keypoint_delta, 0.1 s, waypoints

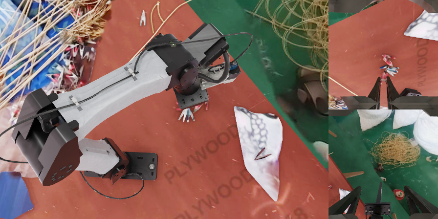R 366 518 257, 3 86 51, 100 0 -6, 92. L -110 769 184, -1 100 -1, 28 -1 -96, 14. Camera 844, -23 96 18, 97 23 0

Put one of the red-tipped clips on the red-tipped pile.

R500500500 L471506502497499502500500493
